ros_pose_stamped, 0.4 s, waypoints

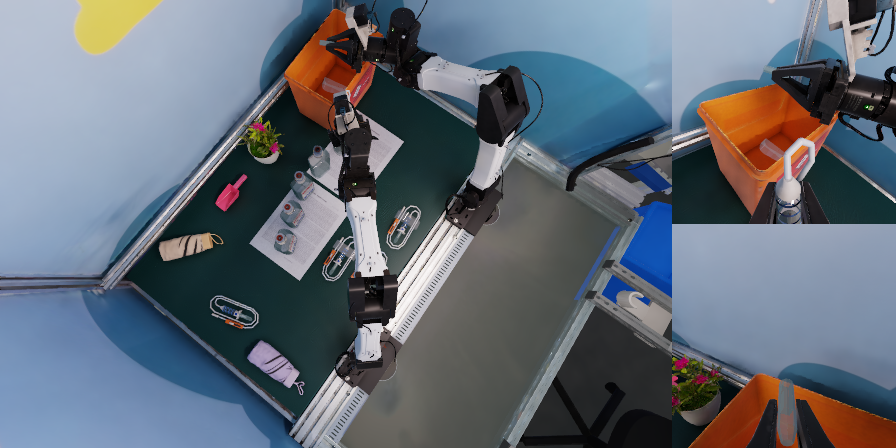R 582 -303 293, 88 47 -3, 47 -88 1, 11. L 449 -191 274, 69 -71 -16, -67 -71 22, 17. Camera 211 167 941, 11 -14 -98, -80 -60 0
right_pose: {position: {x: 0.5821, y: -0.3031, z: 0.2932}, orientation: {x: -0.693, y: -0.179, z: -0.678, w: 0.165}}
right_gripper: {position: 0.0110}
left_pose: {position: {x: 0.4486, y: -0.1908, z: 0.2737}, orientation: {x: 0.729, y: -0.215, z: 0.566, w: 0.318}}
left_gripper: {position: 0.0175}

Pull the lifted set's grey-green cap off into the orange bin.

right_pose: {position: {x: 0.5861, y: -0.3049, z: 0.2829}, orientation: {x: -0.708, y: -0.173, z: -0.665, w: 0.165}}
right_gripper: {position: 0.0042}
left_pose: {position: {x: 0.4603, y: -0.2015, z: 0.2611}, orientation: {x: 0.671, y: -0.282, z: 0.626, w: 0.280}}
left_gripper: {position: 0.0000}
